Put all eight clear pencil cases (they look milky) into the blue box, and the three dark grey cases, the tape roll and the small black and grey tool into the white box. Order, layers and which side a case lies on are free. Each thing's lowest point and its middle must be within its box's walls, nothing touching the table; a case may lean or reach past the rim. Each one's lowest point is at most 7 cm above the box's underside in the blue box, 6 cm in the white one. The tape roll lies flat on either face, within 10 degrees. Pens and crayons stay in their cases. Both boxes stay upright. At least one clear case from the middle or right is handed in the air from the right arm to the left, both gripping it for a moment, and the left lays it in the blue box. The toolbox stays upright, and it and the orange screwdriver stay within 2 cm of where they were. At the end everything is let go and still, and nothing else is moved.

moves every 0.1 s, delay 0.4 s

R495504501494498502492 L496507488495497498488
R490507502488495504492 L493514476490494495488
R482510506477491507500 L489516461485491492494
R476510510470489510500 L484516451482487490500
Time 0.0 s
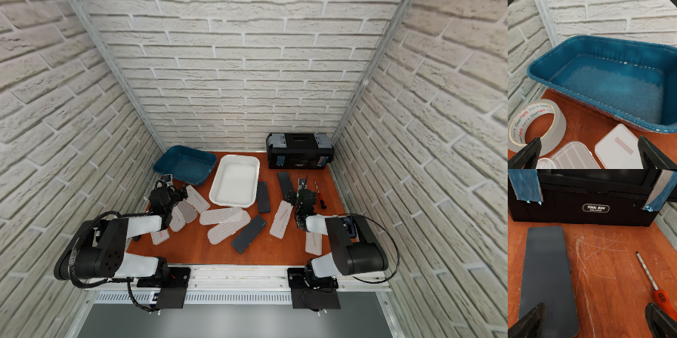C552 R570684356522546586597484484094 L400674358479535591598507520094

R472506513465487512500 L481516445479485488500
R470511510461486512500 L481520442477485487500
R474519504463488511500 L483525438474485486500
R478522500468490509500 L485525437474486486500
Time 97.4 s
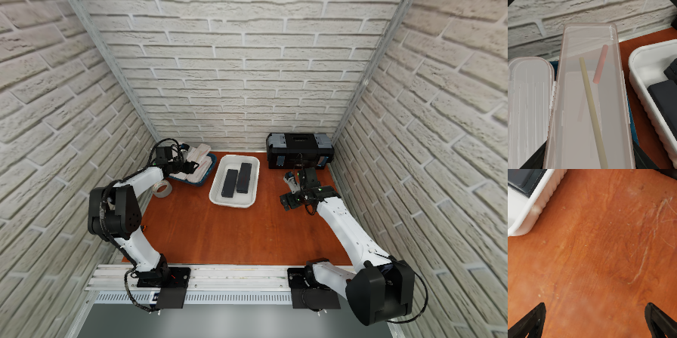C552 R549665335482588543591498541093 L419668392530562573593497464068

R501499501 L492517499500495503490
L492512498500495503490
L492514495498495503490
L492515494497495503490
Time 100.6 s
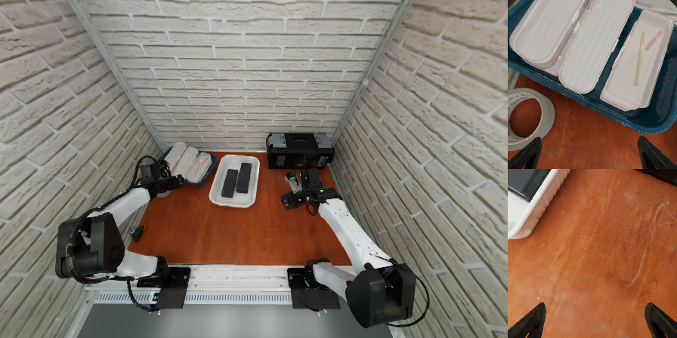C552 R550664336481587546592499540093 L397672362493572569597489520094

L460517419486455493500
L462516419486456493500
L464517420486457493500
L466518422485458493500
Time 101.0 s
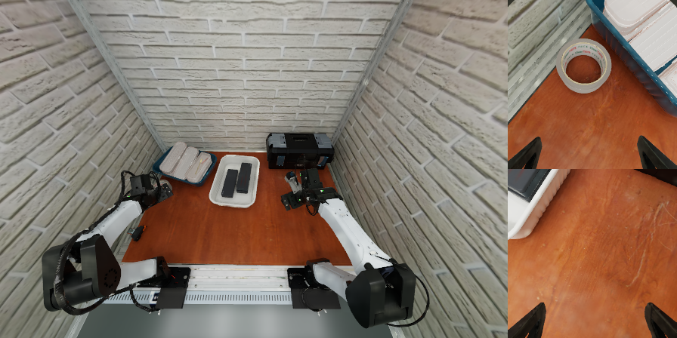C552 R550664336481587546592499540093 L383676341471579554578487561094

L474519433487465493500
L480521444488472494500
L492518462491484496500
L499514475493492497500
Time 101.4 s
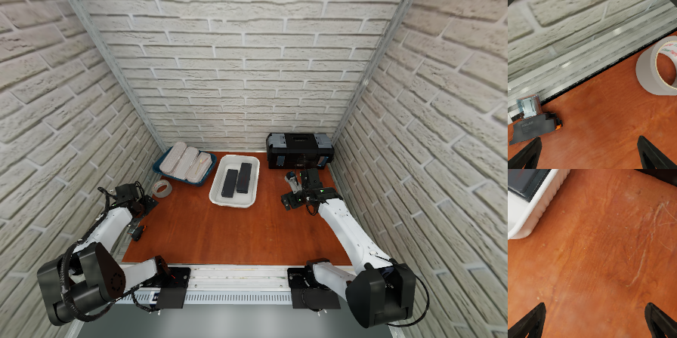C552 R550664336481587546592499540093 L369681320458586530542489590094

L503506485495497499500
L502502489496498499500
L502501490496498500500
L502501490496498500500
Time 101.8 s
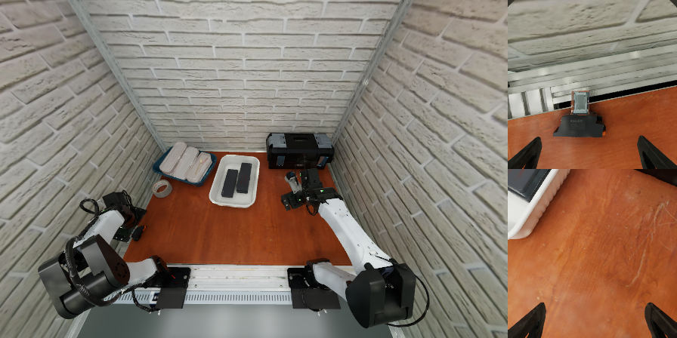C552 R550664336481587546592499540093 L362686306457589512515494599094

L502501490495499500500
L502501490495499499500
L503501491495499499500
L503501492496499499500
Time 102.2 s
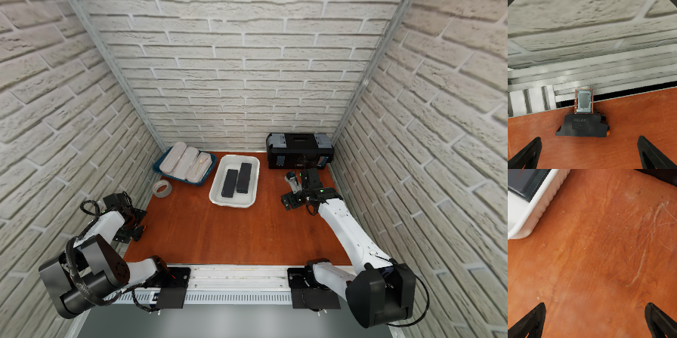C552 R550664336481587546592499540093 L362687305457590511514494599094

L502501494
L501500497
hold
hold
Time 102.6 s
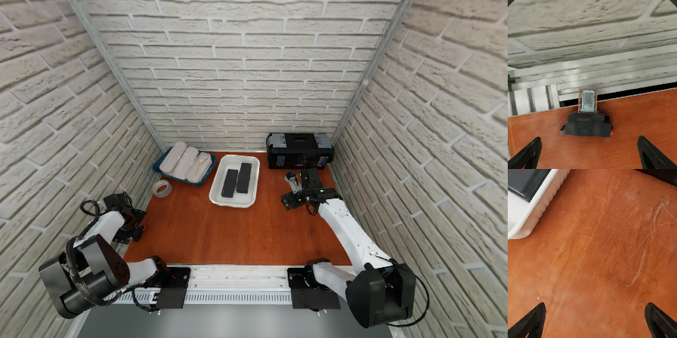C552 R550664336481587546592499540093 L362687304457590509513497599094

hold
L499499502
L500499502
L500499502
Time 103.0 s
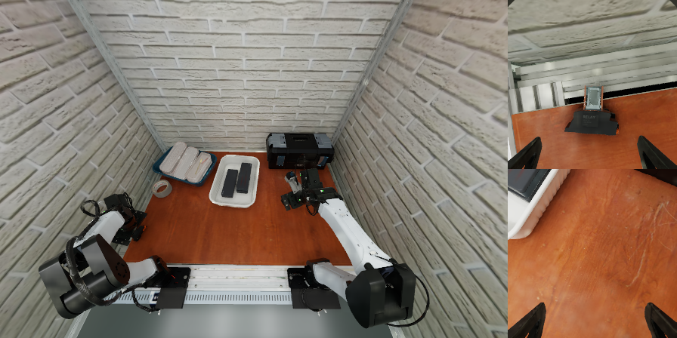C552 R550664336481587546592499540093 L363687302457590506513499599094

hold
L499499502
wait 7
L497502504502503501500
L495506506502505501500
L495516506502507501500
L496526503501507500500
L500533500500505499500
L501532500501504499500
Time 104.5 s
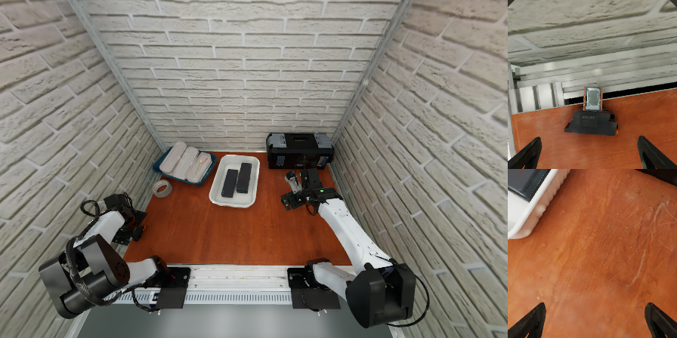C552 R550665336481587546592499540093 L362687303457590507513498599094

L501524502502502499500
L501519502
L501512501502501499500
L503510499
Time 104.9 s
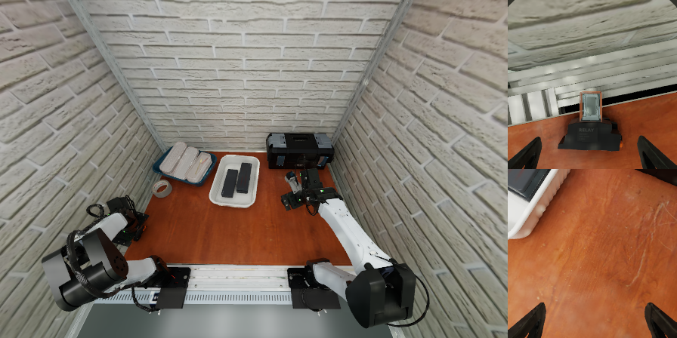C552 R550665336481587546592499540093 L361695303456590508517500598094

L503508498500501498460
L504507498500501497460
L504507497500501497475
L505507497499501497478
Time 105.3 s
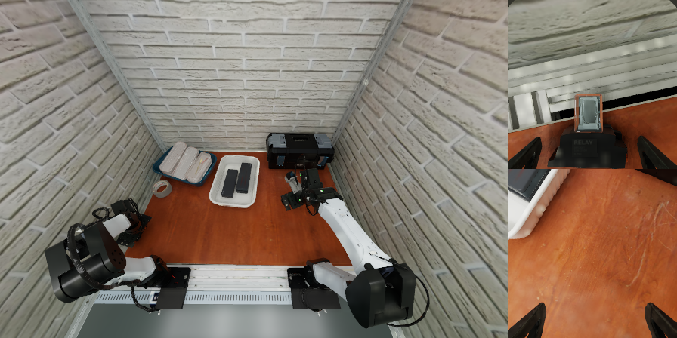C552 R550665336481587546592499540093 L361699304456589509518499598094

L505507497499501497478
L505507496499501497478
L505506496499501497490
L505506496499501497490
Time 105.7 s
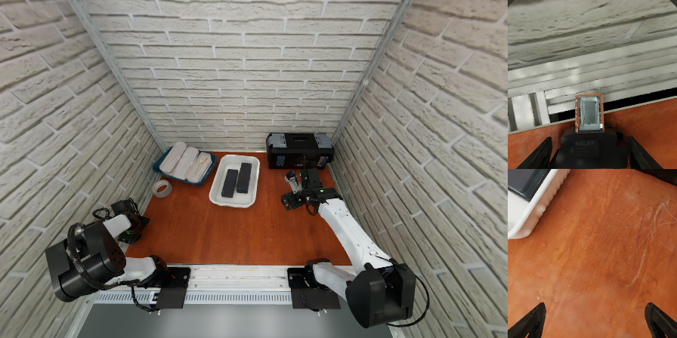C552 R550665336481587546592499540093 L360699304455589510518498598073

L505506496499501497490
L505506496
L505506496
L505506496
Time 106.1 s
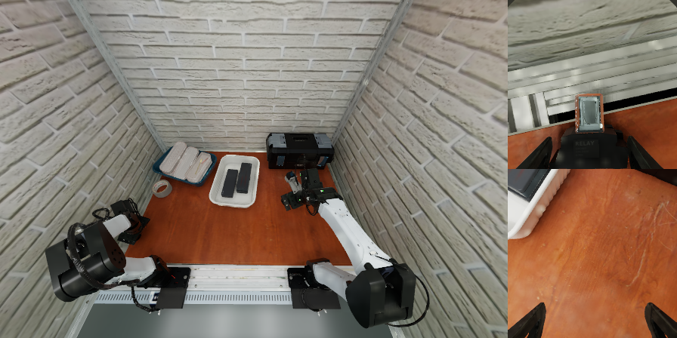C552 R550665336481587546592499540093 L360699304455589510518498598073

L505506495
L505506496
L508501493498500497490
L511496491497499496490
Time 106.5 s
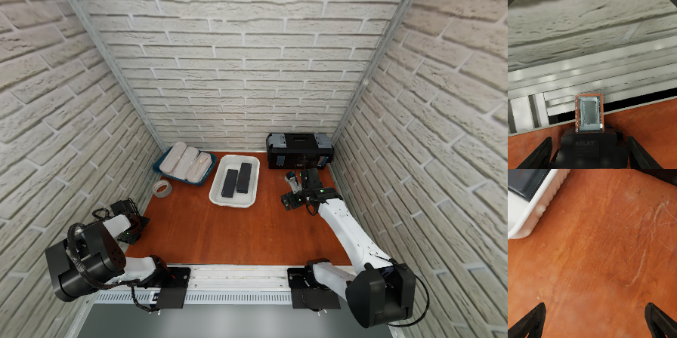C552 R550665336481587546592499540093 L360699304455589511519498598073

L515479495497499496490
L518461500498498497490
L528444512499497499490
L534434523501497502490
L544436526498496502490
L547442523495494501490
L549449526495499501490
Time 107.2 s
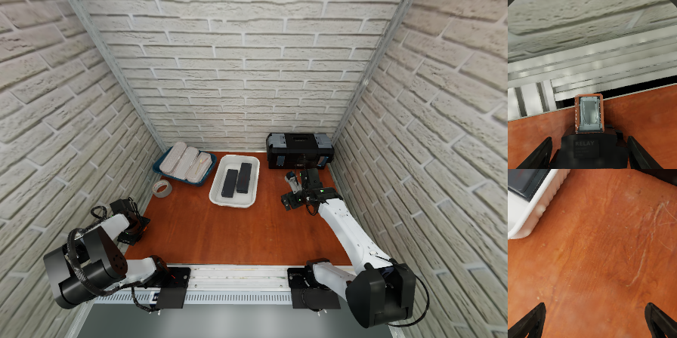C552 R550665336481587546592499540093 L364694304460591509519499598073

L550455529496503502490
L554467534498515503490
L558475541500524504490
L560485545501532504490
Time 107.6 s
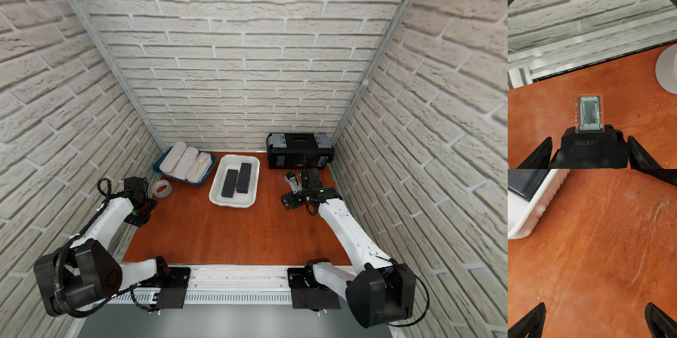C552 R550665336481587546592499540093 L381673321461591514526496597073

L562488550502536504490
L563489553503539504490
L567488557504542503490
L569487559505543501490
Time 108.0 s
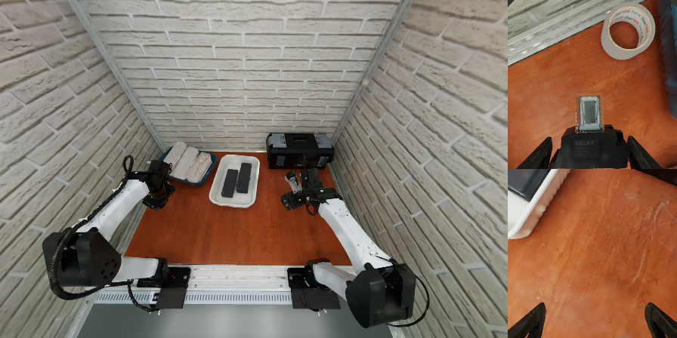C552 R550665336481587546592499540093 L398667334465591521545497589073

L571487559505544501490
L571488558506543500490
L572489557506543500490
L568493554506538500490
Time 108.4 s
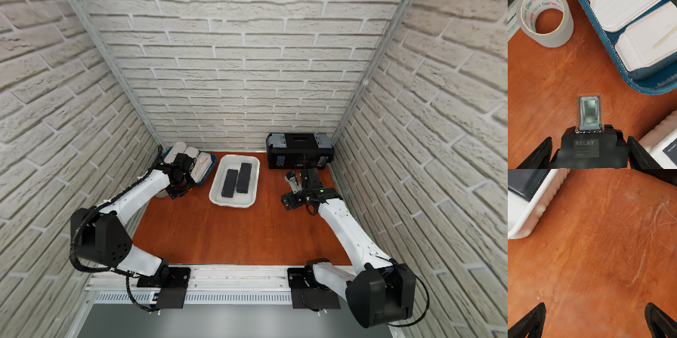C552 R550665336481587546592499540093 L419667350474591531576499565073

L565497551506533500490
L559504546505526500490
L555510542505521500490
L551514539505517500490
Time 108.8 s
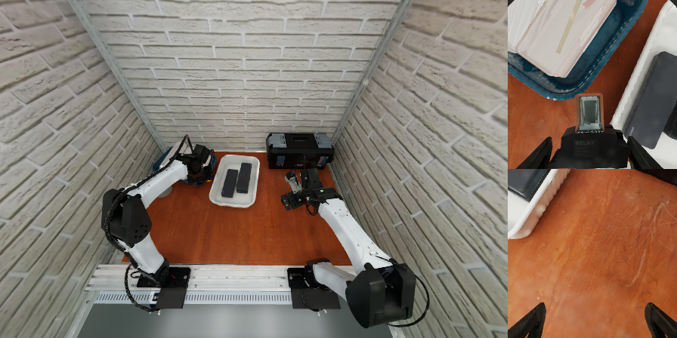C552 R550665336481587546592499540093 L440668368490591540596498528073

L549515537505514499490
L542517533506511498490
L536518530507509497490
L523521518505505498490
